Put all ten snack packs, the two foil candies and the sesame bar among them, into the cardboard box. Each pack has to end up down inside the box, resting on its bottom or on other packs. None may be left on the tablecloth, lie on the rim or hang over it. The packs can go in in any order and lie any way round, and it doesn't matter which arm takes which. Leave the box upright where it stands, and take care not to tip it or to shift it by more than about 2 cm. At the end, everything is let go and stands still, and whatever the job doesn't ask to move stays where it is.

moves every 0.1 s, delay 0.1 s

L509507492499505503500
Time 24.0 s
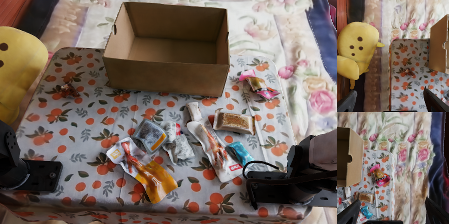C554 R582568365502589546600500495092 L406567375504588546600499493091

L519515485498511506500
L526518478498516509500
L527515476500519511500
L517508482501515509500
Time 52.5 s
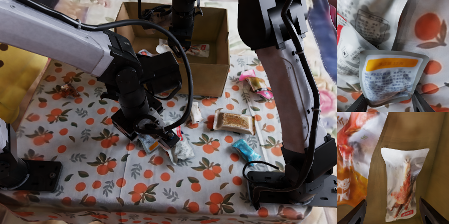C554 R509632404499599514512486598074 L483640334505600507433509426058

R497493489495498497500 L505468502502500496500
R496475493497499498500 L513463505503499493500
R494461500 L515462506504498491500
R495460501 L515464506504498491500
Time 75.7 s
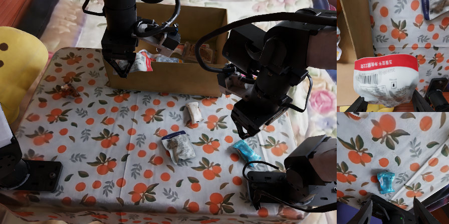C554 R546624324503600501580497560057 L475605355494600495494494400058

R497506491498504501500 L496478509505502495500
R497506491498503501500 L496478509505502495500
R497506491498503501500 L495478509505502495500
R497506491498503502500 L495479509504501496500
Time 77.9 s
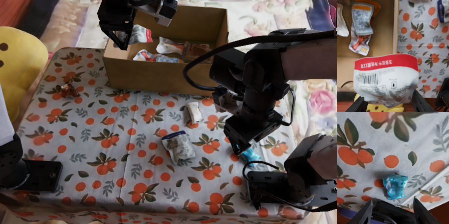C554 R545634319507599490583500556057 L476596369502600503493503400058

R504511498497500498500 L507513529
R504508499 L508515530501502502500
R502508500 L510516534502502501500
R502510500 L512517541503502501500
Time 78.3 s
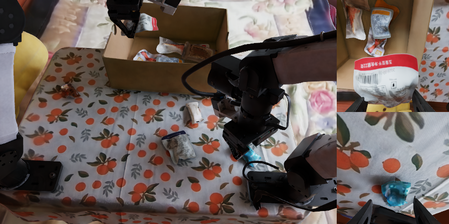C554 R545638318509599488583500556057 L479596381504600508492508401058

R503507499 L508519530
R503505499 L508525528501501501500
R502505500 L509529530502501500500
R502506500 L511533537504501499500
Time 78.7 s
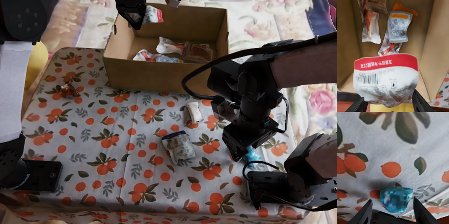C554 R545640318509599488583500556057 L482598391505599513491514401058

R503504500 L507531526
R503503500 L506538519498501503500
R503505499 L507544517497501504500
R503506499 L507553519496501505500
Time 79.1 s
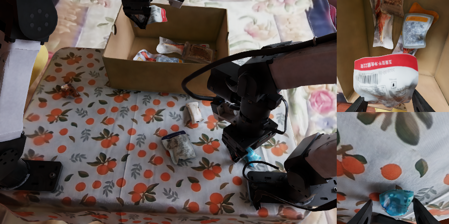C554 R545641318509599488583500556057 L484605400507598517491518402058

R503506499 L504545513496501505500
R503506499499500499495 L502546508495501504500
R503506499499500499495 L502547505495500504500
R503506499499500500493 L500552501493500506500
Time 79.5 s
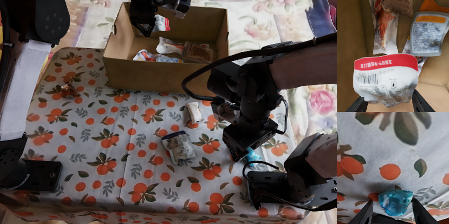C554 R546641318509599488583499556054 L486614404505598517490517402058

R502506498499500500493 L497561496491500507500
R502505498498500500493 L497562495492500505500
R503505498498501500493 L496554493494500504500
R503505497498500500493 L496547492494500504500
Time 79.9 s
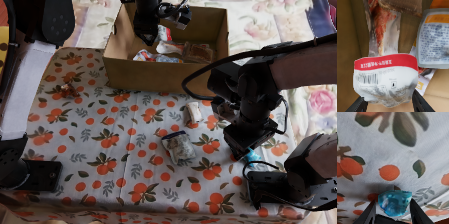C554 R545641319509599489583499556045 L487625406504599515490515402058

R503505497498500500493 L495536492494500504521
R503505496498500499493 L496528494495500504521
R503505496497500499493 L496526494495500503511
R503505496497500499493 L497526494495500503500
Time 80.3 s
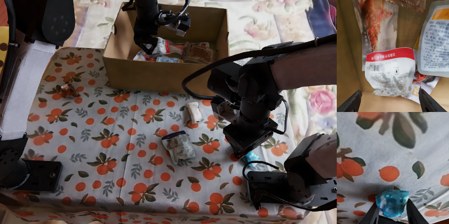C554 R545641319508599490583499556034 L487629405503599514490514402078

R504504496497501499493 L496526493495500504500
R504503496497501499493 L496526493495500504500
R503503496497500499493 L497523494496500503500
R503504496497500499493 L498515496497500502500
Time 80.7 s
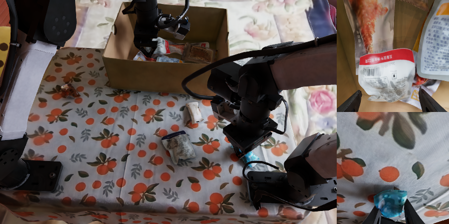C554 R545641319508599490583499556030 L486634404501599511489511401078

R503504496497500499495 L500507498
R503504496497500499507 L500505498
R503503496497500499500 L500504499
R503503496497500499500 L500504499
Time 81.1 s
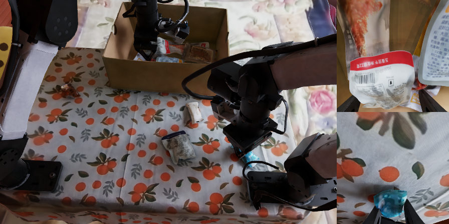C554 R545641319508599490583499556030 L486634404501599511489511401078

R503503496497501499500 L500490499
R503503496497501499500 L500475499
R503504496497500499500 L502460502502500498500
R503504496497500499500 L506446507507501495500
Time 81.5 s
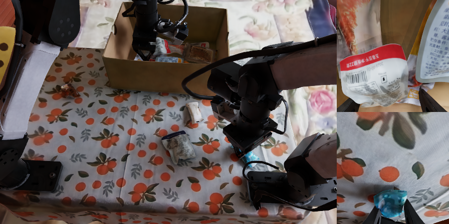C554 R545641319508599490583499556030 L484634402497600507489506401078

R503503496497500499500 L507443508509501493500
R503503496 L506438506511507492500
R503503496497501499500 L506431503513512492500
R503504496497501499500 L505432502513512492500
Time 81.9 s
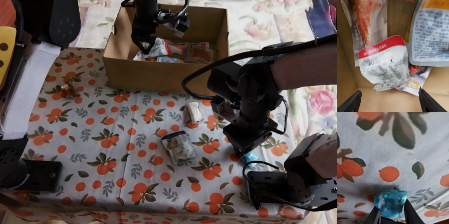C554 R545641319508599490583499556030 L485627403498600508487508401078

R503503496497500499500 L505428493512515493495
R503503496497500499500 L504429482509518495495
R503503496 L504440484508514495500
R503499496497501499500 L507448479505516496500
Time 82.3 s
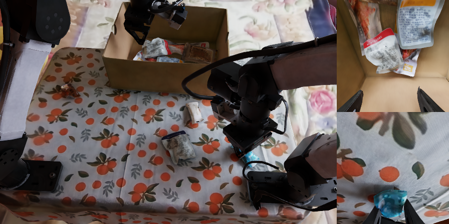C554 R545641319508599490583499556030 L483616400500599511474510404074

R503494497497501499500 L507456471501517499500
R501483499 L506461464499520500495
R498473503 L509462464501521499495
R493463513502501503500 L511464460502522497494
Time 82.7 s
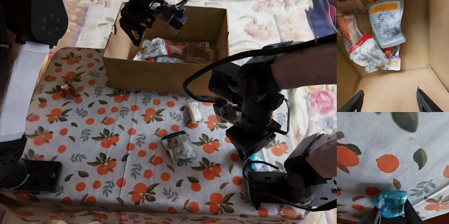C554 R547639316512598485583498556030 L483612391496600505459503409070

R492458517504503504500 L510468456501523497500
R497458519504506503500 L515472456501523496495
R498455520504508504500 L519475458501523496500
R501456521504510504500 L525476461501523495500
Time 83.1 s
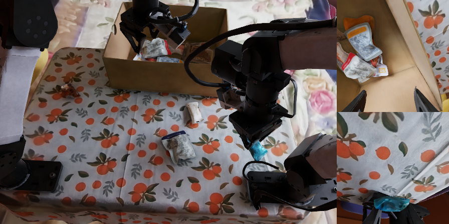C554 R548628319513598485585497552030 L486610378493600502440498420063

R506460522504511503500 L529477463501524495500
R512463524504511502500 L531477465501523494495
R515465526505511501500 L536479464500523492495
R518469527505510500500 L541480462499524491494
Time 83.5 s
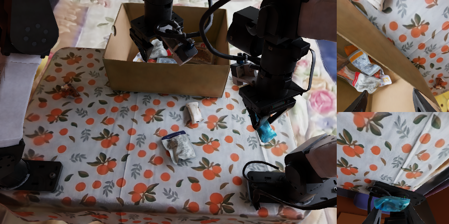C554 R551615325508598485593498537030 L495609367493600504421496439058

R522471527504510499500 L541482465500524491500
R526475528503510498500 L539486468500523492500
R528477528504510497500 L539490468499523493500
R521483521503505497500 L529489476499516494500
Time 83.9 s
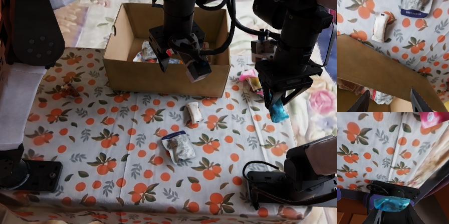C554 R557609332506599485597498524030 L505609358497600504410499457055

R522484520504505497500 L527495478499516495495
R525484522504506498500 L527501477498517497495
R523486519504505498500 L524500479498515497500
R523486518504505497500 L519510482497514498500
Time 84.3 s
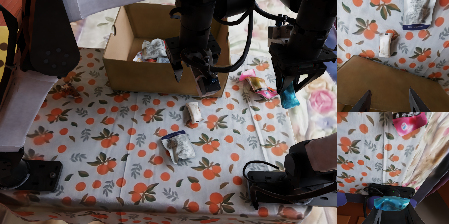C554 R563605337505599487599497515030 L513612351497600503404498472050

R524486518504505497500 L513513487497512498500
R524486519504505497500 L510515490497511498500
R521488516503503497500 L506518489497508499500
R518489514502502497500 L504516489497506499500
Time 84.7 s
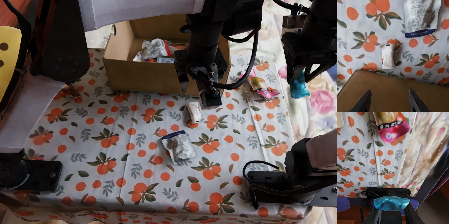C554 R569603342505599489600496508030 L516620349496600501402496483050

R516489512502502497500 L503511490498504498500
R515490510502502497500 L503507491498503497500
R513490508502501497500 L503503492498502497500
R512491507502501498500 L504498492499502497500
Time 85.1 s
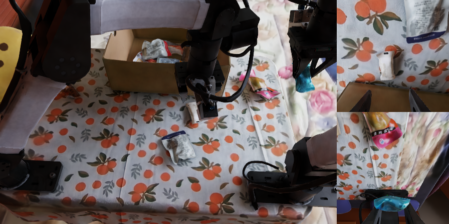C554 R572602345505599490600495505030 L516627348494600501401495485050

R512491507502501498500 L505496493499502496500
R512491507502501498500 L505497493499502496500
R511491507502501498500 L504498492499502497500
R510492506502501497500 L504495492499502497500
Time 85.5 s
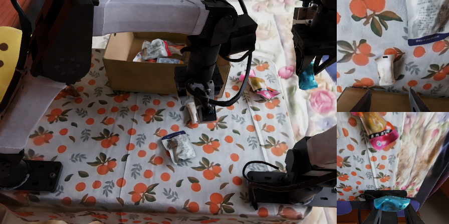C554 R574601346505599491600495503030 L516630348494600500401495485050

R509493505 L505492493499502496500
R508493505 L505490493499502496500
R508493504 L505490493499501496500
R508493504 L505489493499501496500
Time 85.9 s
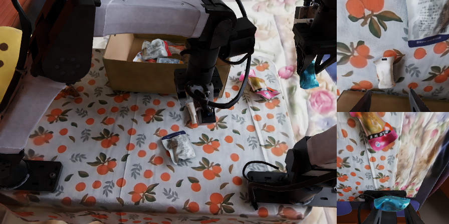C554 R574601346506599491600494503030 L515632348494600500401494485050

R508493504 L505488493499501496500
R506494503 L505488494499501496500
R504497501 L504488496500501497500
R502499501 L503489499500501497500
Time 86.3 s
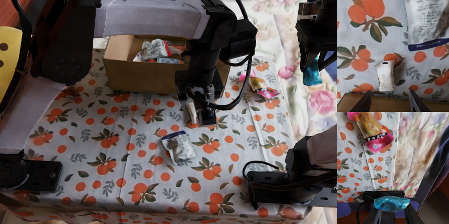C554 R576599347507599492600493502030 L516632347495600499401495486050

L502489500
L502490501
L501492501
L501497501
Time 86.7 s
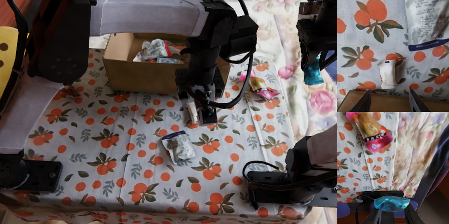C554 R576599348508599492600492502030 L517629346497600499401497487050

L501499501
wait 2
L501499502
L501499502
L501499502
L501500501
L501500501
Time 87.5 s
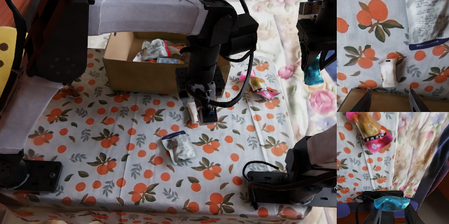C554 R576599348508599492600492502030 L517629346498600499401498487050

hold
L499510502
L498520502
L495528501
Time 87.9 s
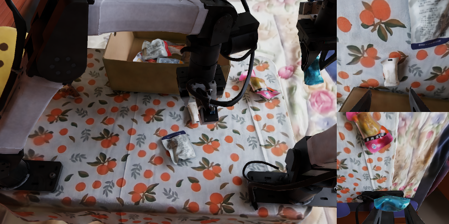C554 R576599348508599492600492502030 L518629347500600500401500487050

L490530498499500504500
L490526497499500504500
L490524497499500504500
L491522498499499504500
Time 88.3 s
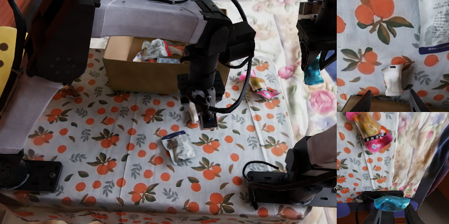C554 R576599348508599492600492502030 L519635347501600500401501487050

L491521498499499504500
L491519498499499505500
L490520497498499505500
L490522498498499505500
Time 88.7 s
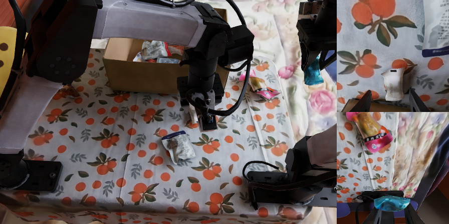C554 R576599348508599492600492502030 L519636347502600501401502487050

L490522498498499505500
L490523497498500505500
L490524496498500505500
L489523496498500506495
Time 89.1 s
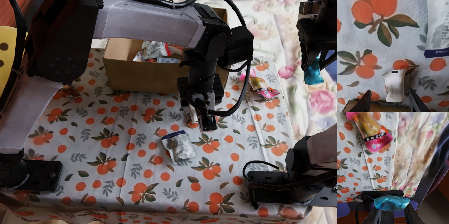C554 R576599348508599492600492502030 L519637347503600501401503487050

L489521496498499506495
L489520497498499506494
L489520497498499506494
L489520497498499506494
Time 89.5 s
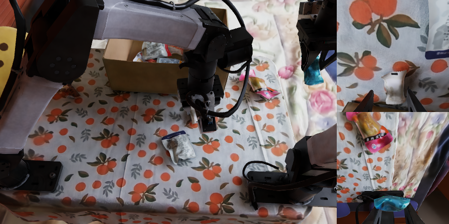C554 R576599348508599492600492502030 L519638347503600501401503487042

L489520497498499506494
L491519498498499505494
L493515499499499504494
L496509499500500502494
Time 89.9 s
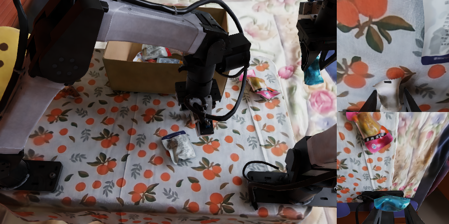C554 R576599348508599492600492502030 L517641347499600500401499487034

L497508499500500502494
L497508499499500502494
L497508500499499502494
L497508499499499502494
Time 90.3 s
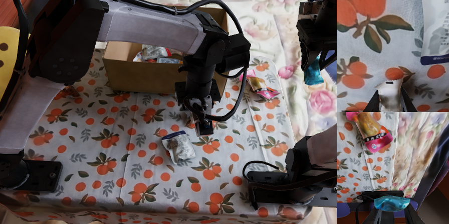C554 R576599348508599492600492502030 L517641347499600500401499487027

L498508499499500502495
L498508499499500502495
L498507499499500501507
L498508499
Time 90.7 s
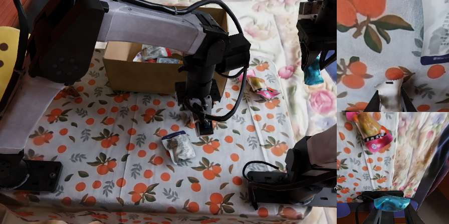C554 R576599348508599492600492502030 L517641347499600500401499487027

L498508499
L498508499
L498508498
L498508498
L498507498
L497508499
L497508499
L498508498
L498503498
L498498498
L498486499
L499475500
L504461501501498499500
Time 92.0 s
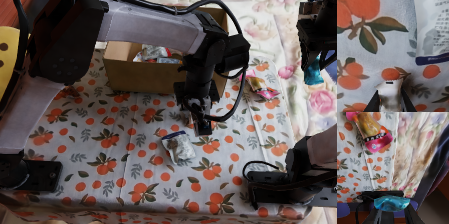C554 R576599348508599492600492502030 L515640346496600499401496487027

L510450504502495496500
L510447505502494495500
L506446506503491495500
L502446505503489495500
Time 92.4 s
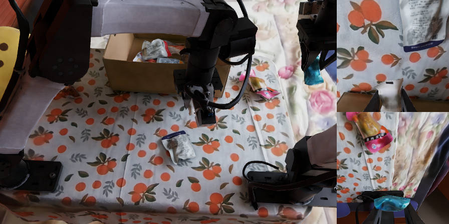C554 R576599348508599492600492502030 L515628346493600498401493485027

L499447506503488495500
R489500506500501500500 L491448509503487493500
R479500512501502499500 L483450512504485492500
R472500515501504499500 L476449512504485492500
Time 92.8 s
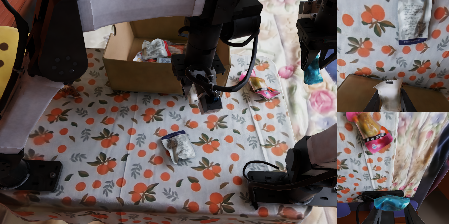C554 R575599349508599492600492502030 L513618346494600498403493475027

R467500518502506498500 L468453510503485494500
R464500520502508498500 L464462509502486496500
R461501521503509497500 L460471509501486498500
R471501515502509498500 L469478506501489498500
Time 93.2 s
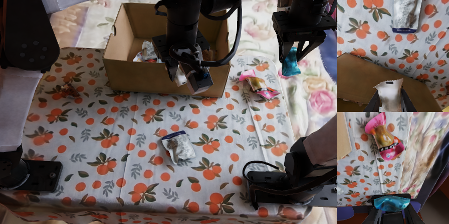C554 R565599355510599492600490501030 L504608350497600499408497461027

R472500515503509497500 L469480506502489498500
R469499518504509497500 L465482506502489498500
R463500521504509497500 L459482509502488497500
R473501515503508497500 L469482509503490496500
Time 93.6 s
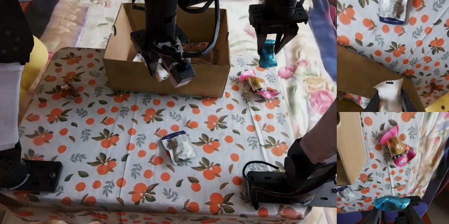C554 R554599361511599494599489494030 L492606352494600497413493452027

R473501516505508497500 L470482508503490496500
R470500518506508497500 L468485507503490496500
R464500521506508496500 L462485509503489497500
R474501515505508497500 L471484508503491496500
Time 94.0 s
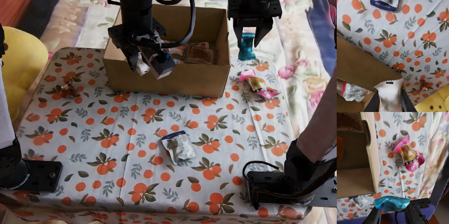C554 R544600368512599497599488488030 L482605355494600496418493443027

R474501516506508497500 L471485508504492496500
R471500518507508498500 L467487507503492497500
R463501521508508498500 L461487508503491497500
R473503515506507498500 L471486507504494497500
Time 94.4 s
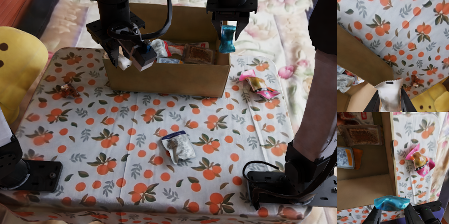C554 R534600374512599502598488481030 L471604358495600495425493434027

R475510514504507497500 L484487504504498497500
R474515516503507496500 L494489501503501497500
R469522518502507495500 L496491501503501498500
R478518511502506495500 L497490501503501497500
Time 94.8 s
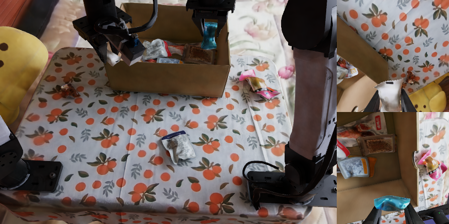C554 R524603380513599504596488475030 L466603359496600496428494431027

R488524506501506494500 L497490500503500497500
R494530504501507494500 L497490500503500498500
R495540503499507492500 L498492500503500498500
R497537498497505492500 L498495501
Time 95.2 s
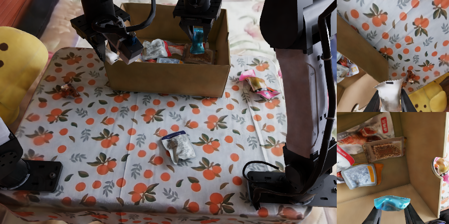C554 R520610383517599503594485469030 L466601359497600497427496431027

R500541495497503493500 L499497501
R500542496500502495500
R502542494500501495500
R503540492499501494500
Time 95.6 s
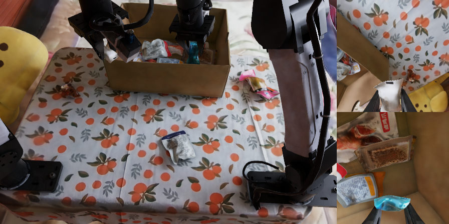C554 R519622384519598502592483465030 L465600360498600498427498431027

R503538492499500495500
R503535493499500495500
R504531492498499495500
R503521492499499495520
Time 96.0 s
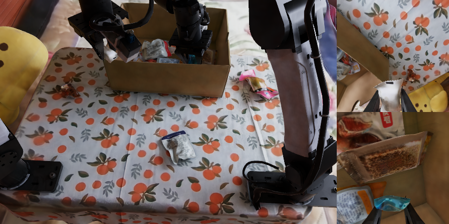C554 R519632384520598502592482464030 L465600360498600498427498431027

R503515493499499495519
R503511493499499495511
R502510493499499496500
R502509493499499496500
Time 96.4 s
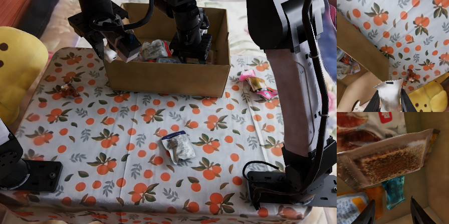C554 R519634384520598501592481464049 L465600360498600499427498431027

R502509493499499496500
R502508495499500497500
R501505497
R501489498
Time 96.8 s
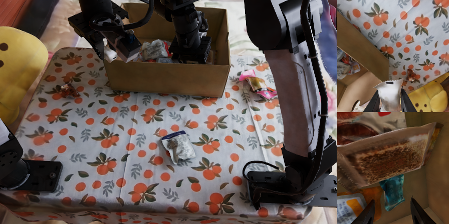C554 R519636383523597501591479465049 L465600360498600499427498431027

R501474499
R499460501501499501500
R494450508504498504500
R493445509504498505500
